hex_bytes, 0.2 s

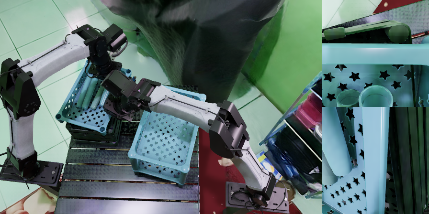R -169 845 438, -53 83 16, 79 56 -25, 13. L -182 847 575, 6 99 9, 95 -3 -30, 21. Camera 984, 0 88 48, 100 0 0

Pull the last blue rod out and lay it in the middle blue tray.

80181A80B7C1811807E9A7F97FF7FD7F68007EDD23
